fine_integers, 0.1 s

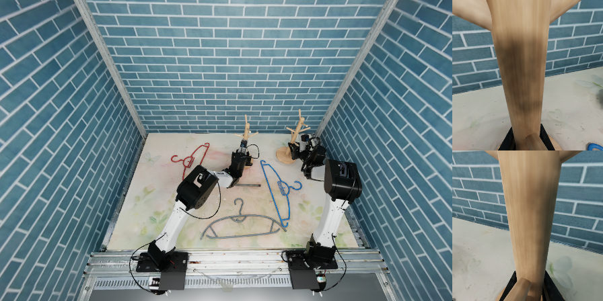R 553 -330 129, 92 37 -13, 38 -93 0, 21. L 524 -60 117, 95 -29 -15, -29 -96 1, 21. Camera -124 65 892, 63 -2 -77, -2 -100 2
55304,-32989,12860,-21534,-4233,-18843,2059,52405,-6009,11746,22147,-3232,19113,2056

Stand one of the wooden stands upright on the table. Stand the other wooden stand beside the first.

54815,-32486,11284,-21337,-4724,-18599,0,52564,-6098,11147,22197,-3078,19255,0
